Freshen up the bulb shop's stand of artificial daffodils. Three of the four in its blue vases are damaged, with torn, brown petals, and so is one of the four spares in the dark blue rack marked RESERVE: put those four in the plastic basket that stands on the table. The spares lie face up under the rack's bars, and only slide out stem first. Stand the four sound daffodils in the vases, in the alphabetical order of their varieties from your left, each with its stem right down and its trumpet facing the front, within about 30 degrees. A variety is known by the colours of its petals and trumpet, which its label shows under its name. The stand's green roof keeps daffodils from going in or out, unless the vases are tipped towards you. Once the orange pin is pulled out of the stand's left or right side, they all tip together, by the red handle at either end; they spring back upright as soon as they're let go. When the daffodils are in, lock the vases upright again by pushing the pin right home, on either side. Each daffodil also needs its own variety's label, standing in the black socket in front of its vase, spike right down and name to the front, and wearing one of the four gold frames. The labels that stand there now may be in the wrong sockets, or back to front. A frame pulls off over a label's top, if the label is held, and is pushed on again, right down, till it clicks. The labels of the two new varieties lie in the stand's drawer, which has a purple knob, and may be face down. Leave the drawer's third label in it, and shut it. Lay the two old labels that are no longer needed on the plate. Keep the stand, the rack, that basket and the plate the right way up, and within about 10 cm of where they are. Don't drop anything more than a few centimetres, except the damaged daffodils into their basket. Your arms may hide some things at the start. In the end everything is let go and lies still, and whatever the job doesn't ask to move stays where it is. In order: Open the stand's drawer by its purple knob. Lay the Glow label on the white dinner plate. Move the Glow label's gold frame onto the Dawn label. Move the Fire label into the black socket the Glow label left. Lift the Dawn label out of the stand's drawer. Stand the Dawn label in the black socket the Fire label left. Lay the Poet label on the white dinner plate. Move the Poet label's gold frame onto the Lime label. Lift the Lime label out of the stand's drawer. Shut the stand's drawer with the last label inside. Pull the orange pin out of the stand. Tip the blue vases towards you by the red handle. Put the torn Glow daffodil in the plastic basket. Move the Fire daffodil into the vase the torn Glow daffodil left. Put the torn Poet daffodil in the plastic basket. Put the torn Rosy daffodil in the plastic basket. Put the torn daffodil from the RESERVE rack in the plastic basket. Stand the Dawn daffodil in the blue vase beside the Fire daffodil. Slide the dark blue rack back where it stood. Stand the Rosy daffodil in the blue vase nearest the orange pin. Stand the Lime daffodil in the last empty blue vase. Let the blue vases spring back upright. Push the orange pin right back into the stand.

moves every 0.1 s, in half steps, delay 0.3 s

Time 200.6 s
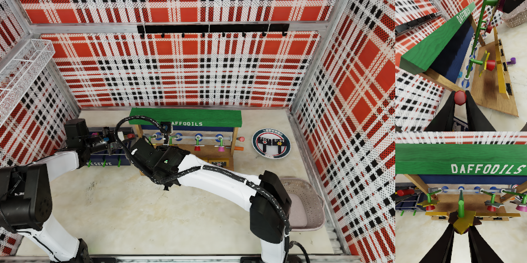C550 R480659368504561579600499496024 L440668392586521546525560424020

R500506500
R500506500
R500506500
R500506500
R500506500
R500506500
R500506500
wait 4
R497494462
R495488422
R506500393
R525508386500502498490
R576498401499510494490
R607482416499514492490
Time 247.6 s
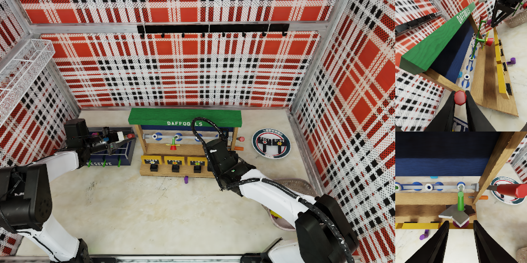C550 R525677375505563578600499494043 L440668392586522546525560424020

R502484512
R502484512
R502486510
R501492506
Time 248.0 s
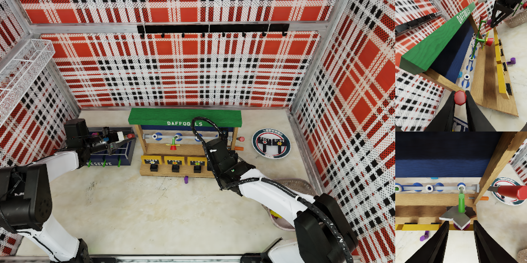C550 R524676376505562578600499494043 L440668392586522546525560424020

hold
hold
hold
R500500500500500500460
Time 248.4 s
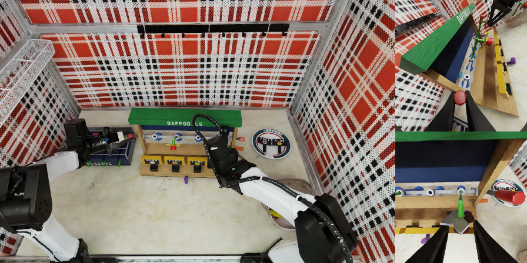C550 R525674377505561579600500493043 L440668392586522546525560424020

R500500500500500500460
R500500500500500500478
R502500500500500500478
R502500500500500500478
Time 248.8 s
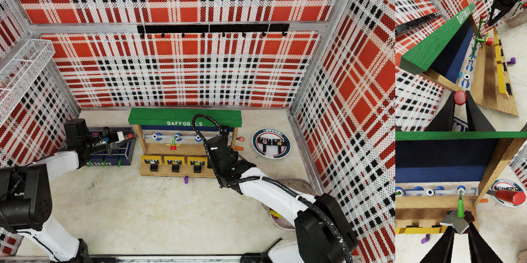C550 R524674377505561579600500493023 L440668392586522546525560424020

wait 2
R498484486
R495466472
R494448456
R499434445
R499426437
R499424435
R500444451
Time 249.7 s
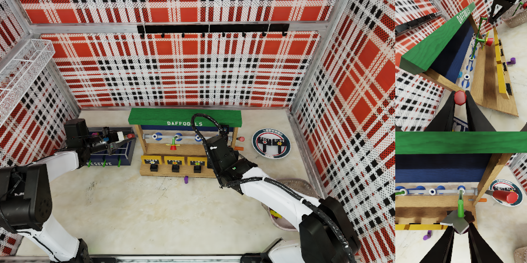C550 R524670374505561579600499494023 L440668392586522546525560424020

R502466467
R509490480
R512502486
R508500488
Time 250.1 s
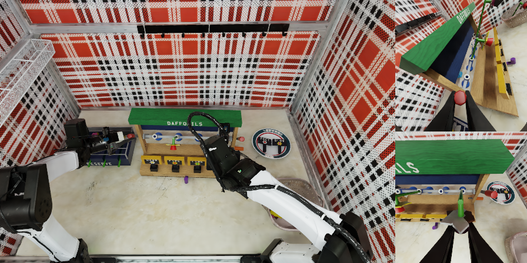C550 R522659368503560580600501495023 L440668392586522546525560424020

R506498489
R505496491
R505496493
R506496497
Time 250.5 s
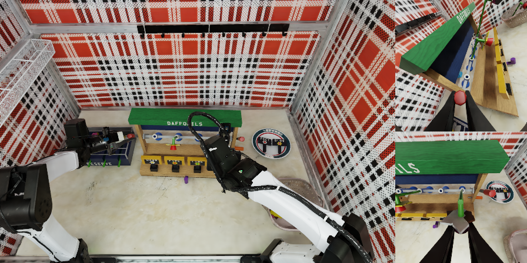C550 R523660367505561579600500494023 L440668392586522546525560424020

R502498498
hold
hold
hold
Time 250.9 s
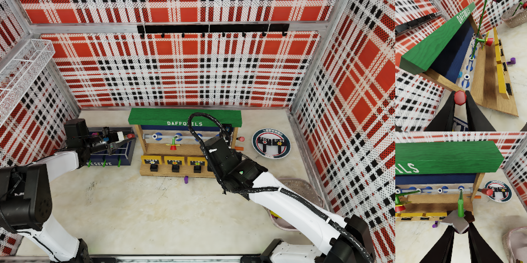C550 R524659366506561579600500493023 L440668392586522546525560424020

hold
R497496472
R496490442
R498486431
R513500425
R525520423497508494490
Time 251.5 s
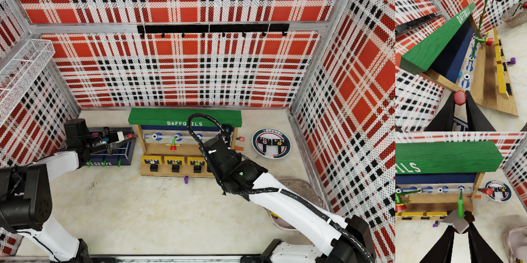C550 R522659362504561579600500495023 L440668392586522546525560424020

R526530439495510493490
R554518460492518487490
R579500478489528484490
R594486480489530482490
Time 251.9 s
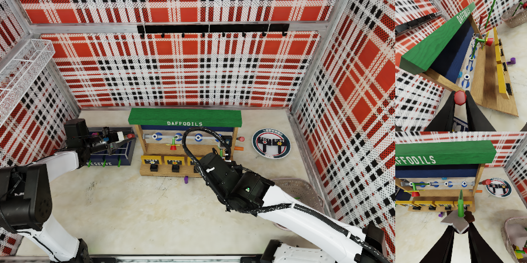C550 R521657350501560580600502497023 L440668392586522546525560424020

R600486479489532482490
R605500474486532480490
R608516469484532478490
R581514476487524482490
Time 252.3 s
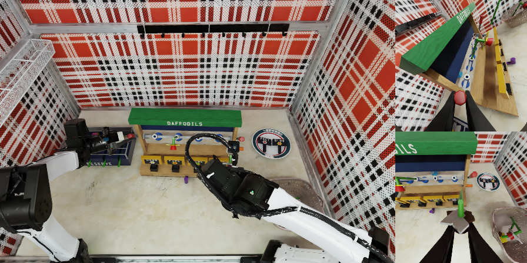C550 R532656347514563576599496485023 L440668392586522546525560424020

R578520472489524482490 L504498501492502499490
R581528466486524480490 L505496505482502499490
R595536461484530476490 L508492509476504500490
R577530466486524480490 L507494507480504499490
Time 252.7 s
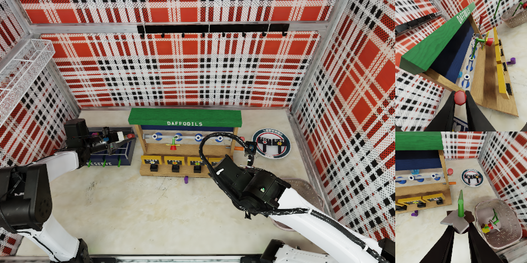C550 R544657344528566570596488473023 L440668392586522546525560424020

R575528463486522480490 L508496509480504499490
R578532458484524480490 L510496512478504500490
R589536450484528476490 L509494517476504500490
R570528459486522480490 L510496512482504499490
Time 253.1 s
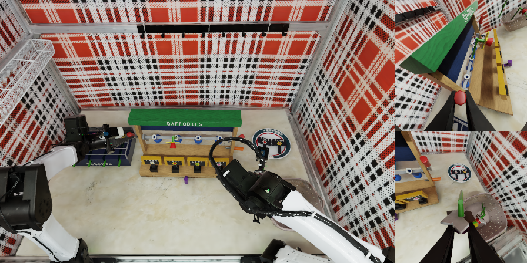C550 R555661339541567561590480461023 L439667393586528543526549417020

R562524459486520480490 L510498512484504501490
R556520462487518482490 L510498512486504500490
R558520459487518482490 L511498514486506500490
R554518462487516482490 L510500512488506500490
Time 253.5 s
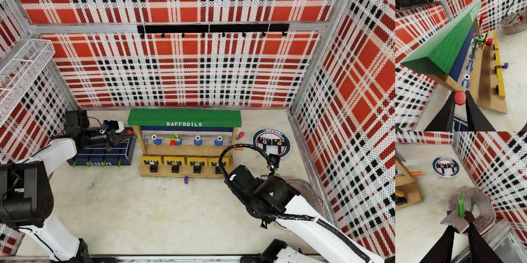C550 R563665334550567554585474454023 L439666394585532541526541413020

R547514465489514484490 L510500510490506500490
R540512471489512484490 L512500508492506499490
R536510473489512486490 L512500508494506499490
R532510476489510486490 L510500508496506499490
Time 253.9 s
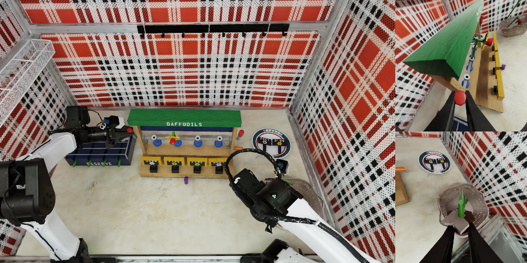C550 R570668329557567547580468449023 L439666396585536538526533409020

R529508481490508488490 L510498512490506500490
R524506484492506489490 L511498518482506501490
R520504486492504489490 L512496520478504500490
R516504487492502489490 L510500512486504500490
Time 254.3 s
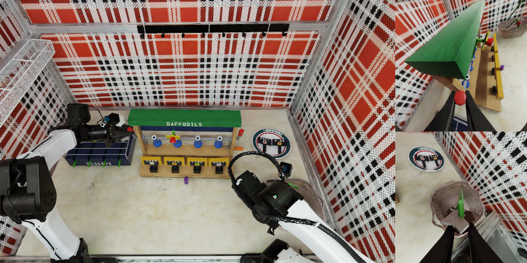C550 R572669328560567544577466446023 L439666396585538536526530408020

R516504487492502489490 L512500508494504499490
R516504489492502489490 L511500506
R512502490492502491490 L512500508
R509500494495502495490 L512500508
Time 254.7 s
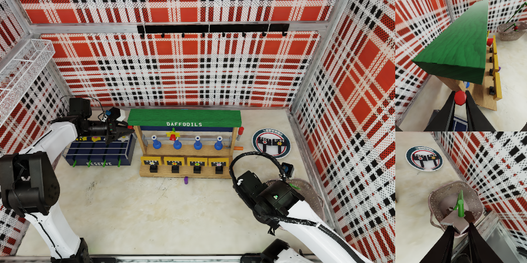C550 R573669327561566544577465446023 L439665398585541533526521406020

R506500497 L512500508
L511500506
L507500507
L505500507
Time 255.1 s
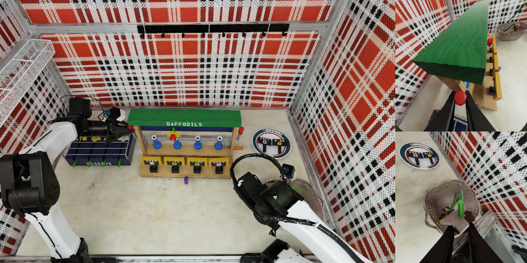C550 R575669326563565541575462446023 L439665398585541532526521406020

L505500507
L505502505
L505500505
L505500505
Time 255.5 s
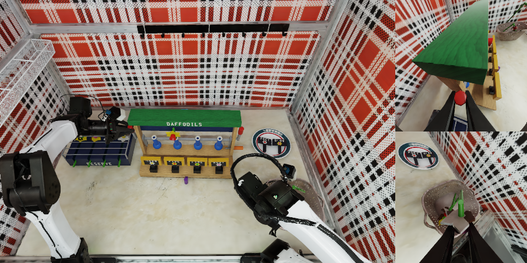C550 R575669326563565541575462445023 L439665398585542531525520405020

L505502505
R498500500500500500522 L505502503
R498500500500500500522 L505502503
R498500500500500500518 L505502503
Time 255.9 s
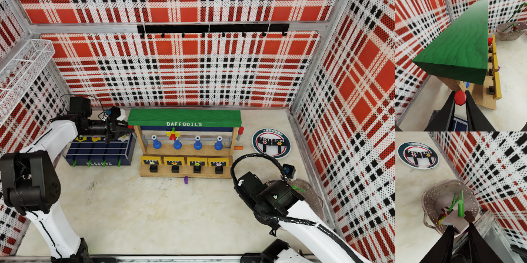C550 R575669326564565541575461446023 L439665398585542531525520405020

L505500503
L505502503
L505502503
L505502503500502498516
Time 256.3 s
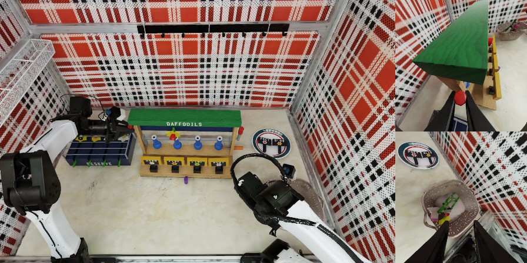C550 R575669326564565541575461446044 L439665398585542531525520405020

L505502503500502498516
L505500503502502500514
L500496502
L498490500507500503500
